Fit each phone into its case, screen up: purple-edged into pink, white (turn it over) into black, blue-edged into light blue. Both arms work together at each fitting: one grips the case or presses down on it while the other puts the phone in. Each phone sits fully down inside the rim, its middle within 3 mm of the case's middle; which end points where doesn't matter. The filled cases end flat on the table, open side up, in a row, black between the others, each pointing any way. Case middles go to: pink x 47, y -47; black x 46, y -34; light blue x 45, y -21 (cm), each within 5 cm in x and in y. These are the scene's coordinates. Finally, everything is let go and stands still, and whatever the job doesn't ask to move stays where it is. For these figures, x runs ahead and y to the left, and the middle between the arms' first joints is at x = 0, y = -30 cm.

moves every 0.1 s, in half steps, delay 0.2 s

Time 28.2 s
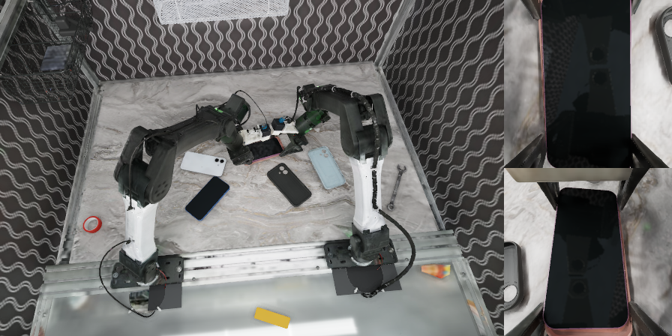C563 R517709378429565475467501595075 L492706369532594511531500405071

L511488513506500494500
L511490513506500494500
L511490511506500494500
L511492511506500494500
L511490511506500494500
L511492511506500494500
L511492511506500494500
L511490511506500494500
L511490511506500494500
L511490511506500494500
L511490511506500494500
L509490511504500496500
L507490509
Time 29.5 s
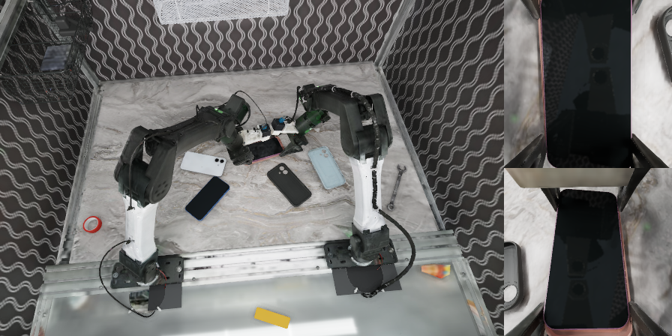C563 R517709378429565475467501595075 L493707370533594511531501405071

L506490506
L506490506
L506490506
L506490506
L506492506
L504492504
L502496502
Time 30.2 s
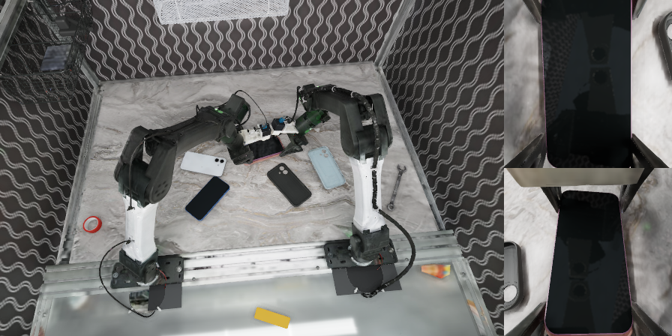C563 R517709378429565475467501595075 L493706370533593512531502405071

hold
hold
hold
hold
hold
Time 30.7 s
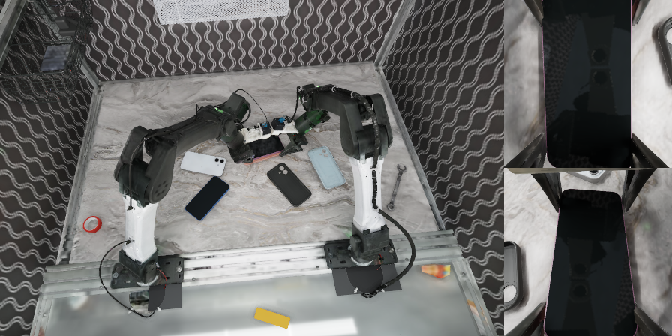C563 R517709379429565475467501595075 L493706371534593513531502405071

L502500498
hold
L502500498
L502502498
L502502498
L502504498
L502504498
L502506498
L502506498
L502506498
L502506498
L502506498
L502506498
L502506498
L502506498
L500506498
L498506498
L496504498
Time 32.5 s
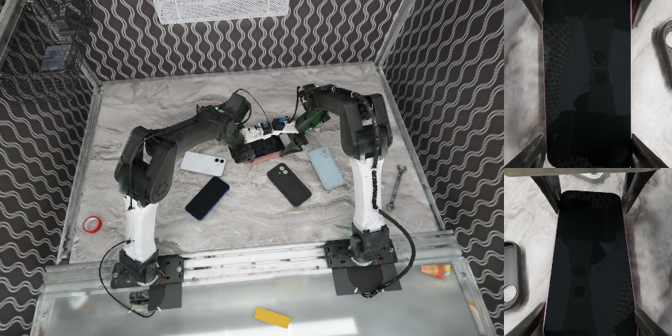C563 R517709379429565475467501595075 L494706371534593513531502405071

L496504498
L496504498
L496504498
L494502498502502500500
L492498499
L486496497504502500500
L480492493504502502500
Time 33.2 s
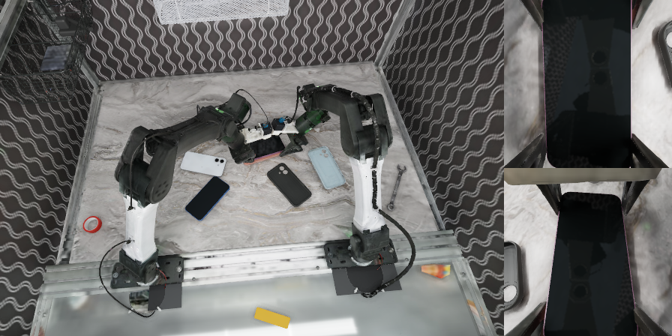C563 R517709379429566475468501595075 L494706371535593514531502405071

L475492488506502502500
L467486486506502502500
L461486485506502504500
L459486489506502506500
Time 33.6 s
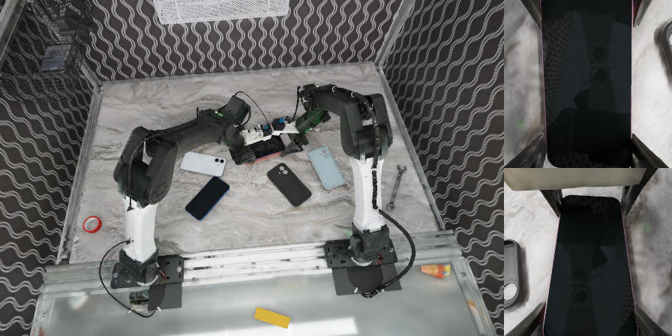C563 R517710379429566475468501595075 L494707371536592516531504405071

L461488491506502506500
L463490491506500506500
L465494489506500506500
L467498490504500506500
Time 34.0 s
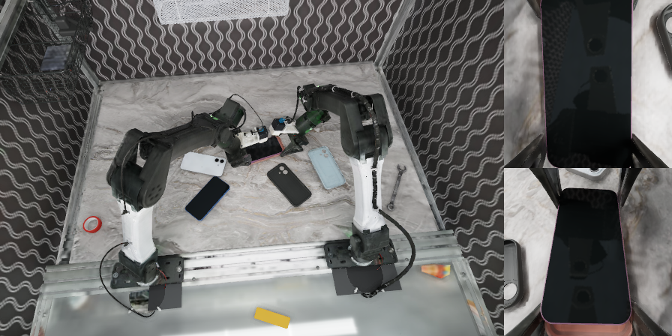C563 R517710379429566475467501595075 L491707369537591517530506405071

L471496492504500506500
L473498492501500508500
L473496492499500508514
L473496492499500508513
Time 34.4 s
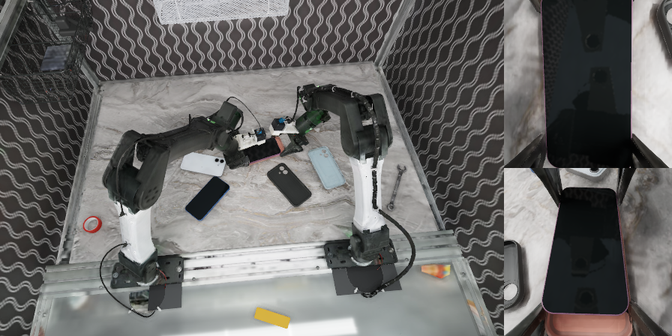C563 R517710378429566475468502595075 L490708369537591519530508405071

L474496492499500508508
L476494492499498508500
L482490495500498506500
L488490497
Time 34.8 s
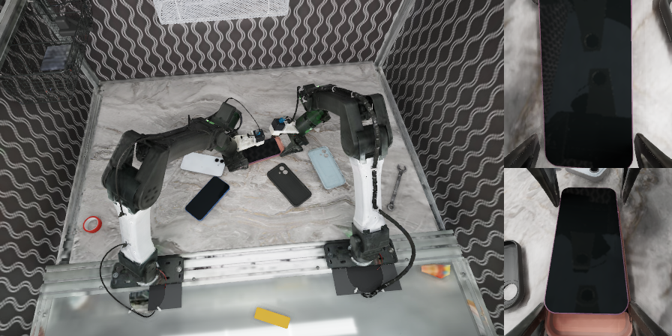C563 R517710378429566475468502595075 L489709368536591519530508405083

L510482507506502478500
L527476514509506455500
L531474514510506443505
L535468519513506437505
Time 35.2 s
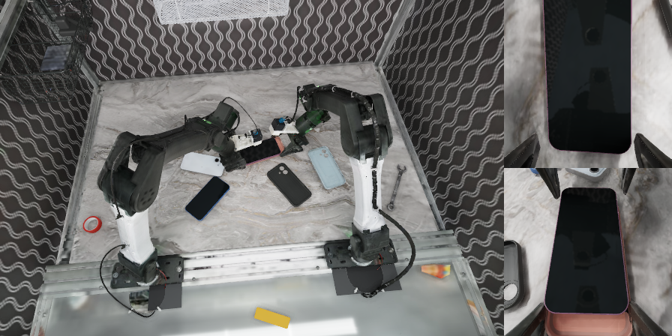C563 R517710378429566475468502595075 L486707368537591519531508405083

L537464519513506437505
L537460517513506437500
L523476510508504444500
L508490501503502454500
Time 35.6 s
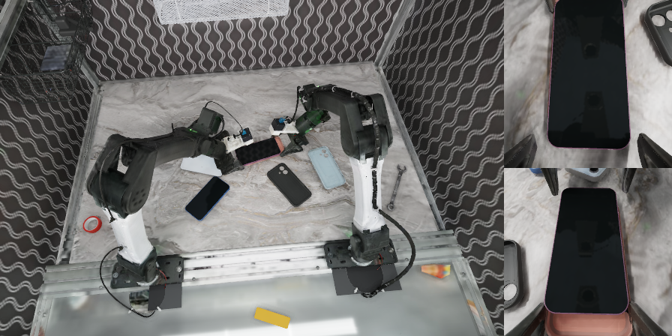C563 R517710379429566475468501595075 L486707368554581521532503405089

L510490501502502466500
L518482505504502474500
L525476510505504480500
L524480506503504484500
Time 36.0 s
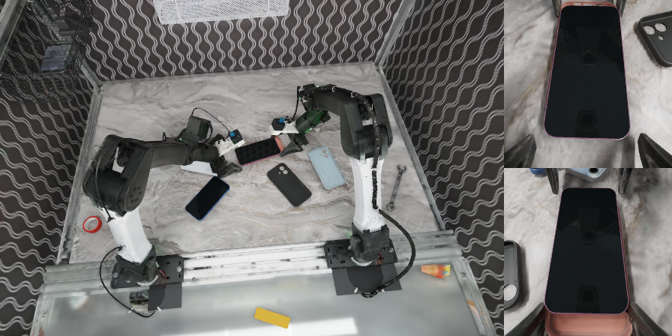C563 R517709379429566475468501595075 L484709367568570522534497406090

L520486503503504488500
L518488503501504490500
L514492501501504492500
L510496501500502494500
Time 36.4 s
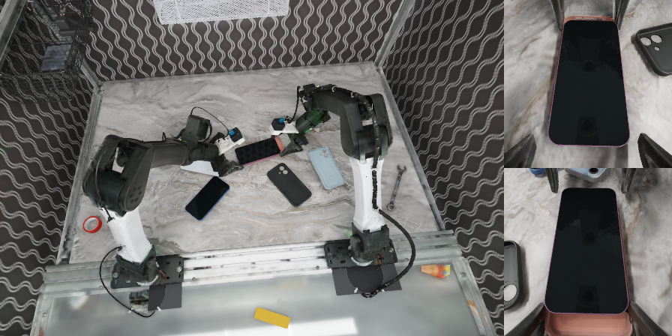C563 R517709379429566475468501595075 L485707368571566523533497406090

L508500501
L504502502
L500506500
L498508500
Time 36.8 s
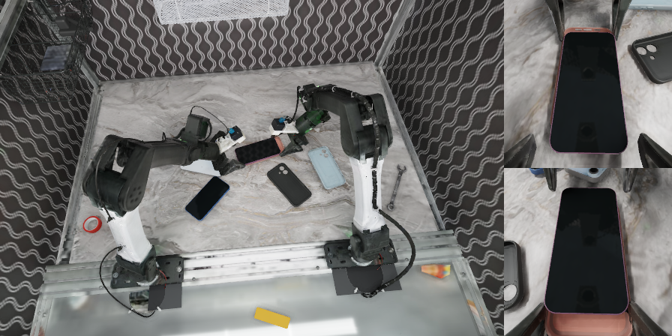C563 R517709379429566475468501595075 L487705368574563523532496405090

L498508498
L498508498
L498508498
L498508500
L498506500
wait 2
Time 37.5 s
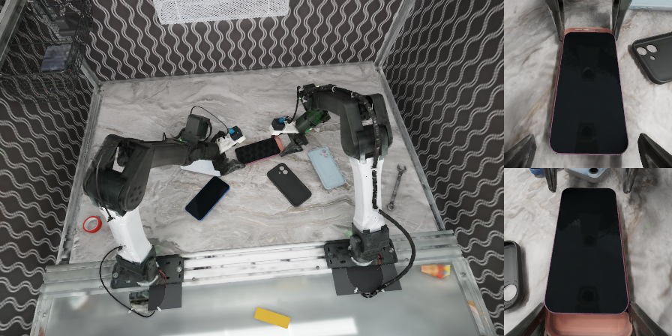C563 R517709379429566475468501595075 L487706368574563523532496406090

hold
L515500509
L533498516502498500500
L549496522
L554492526
L554488530506498498500
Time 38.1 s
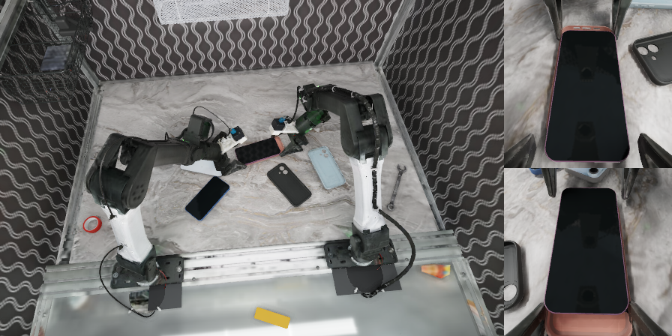C563 R517709379429566475468501595075 L489707368574564521532495405090

L550490532506498498500
L542492531506498498500
L534492529506498498500
L522490530506498498500
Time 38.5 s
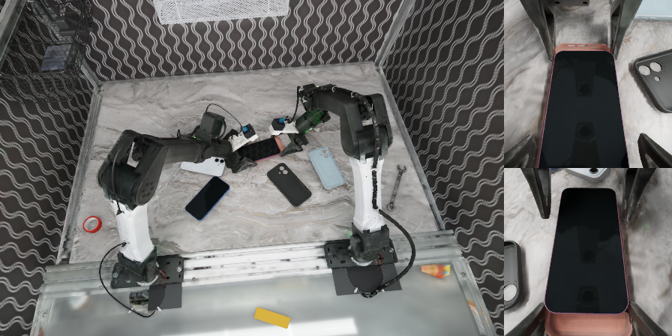C563 R517709379429566475468501595075 L497707370575563520530495405090

L514490529506496500500
L508488529506496500500
L504490524
L500492524
